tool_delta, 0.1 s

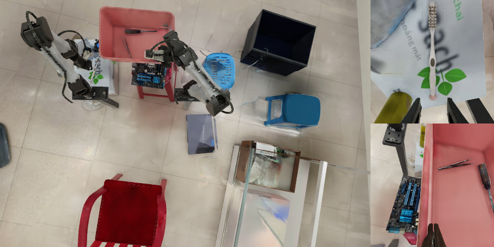R -97 886 392, -71 68 16, 0 -23 97, 3. L -606 1241 471, 0 100 -1, 96 0 -30, 34. Camera 1093, 7 100 6, 100 -7 0

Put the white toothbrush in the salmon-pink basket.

R500500500500500500497 L501498522500500500501
